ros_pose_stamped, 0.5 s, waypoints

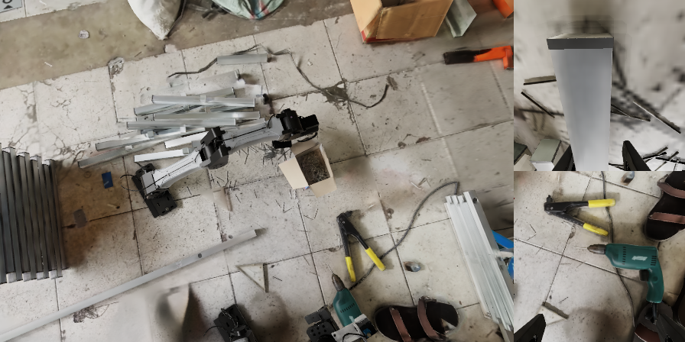R 276 -342 310, 49 1 -87, 0 -100 -1, 95. L 493 230 27, 2 28 -96, -43 -86 -26, 40. Camera 229 -34 1169, 11 16 -98, 84 -54 0
right_pose: {position: {x: 0.2762, y: -0.3415, z: 0.3099}, orientation: {x: -0.967, y: 0.003, z: -0.253, w: 0.007}}
right_gripper: {position: 0.0946}
left_pose: {position: {x: 0.4934, y: 0.2304, z: 0.0266}, orientation: {x: -0.965, y: 0.218, z: 0.022, w: 0.142}}
left_gripper: {position: 0.0399}

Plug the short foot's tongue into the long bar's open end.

left_pose: {position: {x: 0.4959, y: 0.2351, z: 0.0263}, orientation: {x: -0.968, y: 0.209, z: 0.011, w: 0.138}}
left_gripper: {position: 0.0295}
